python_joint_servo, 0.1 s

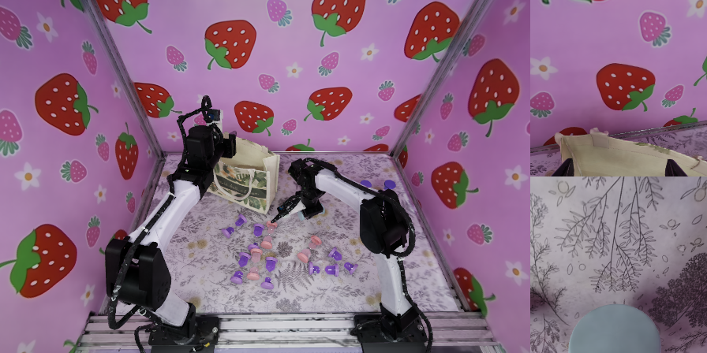R joints 30 125 104 -68 2 -78, 372 -95 69, 3 -3 -100, 95 31 2, 35. L joints -13 90 79 0 -1 -1, 499 191 356, 96 -21 -19, -21 -98 1, 61. Camera -117 67 880, 64 -1 -77, -1 -100 0
right.servo_j([0.528, 2.190, 1.821, -1.194, 0.038, -1.364])
right.gripper.move(0.035)
left.servo_j([-0.231, 1.576, 1.380, 0.004, -0.015, -0.009])
left.gripper.move(0.061)

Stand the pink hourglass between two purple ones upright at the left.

right.servo_j([0.500, 1.990, 1.786, -1.118, -0.098, -1.244])
right.gripper.move(0.000)
left.servo_j([-0.271, 1.469, 1.434, -0.420, -0.037, -0.067])
left.gripper.move(0.062)
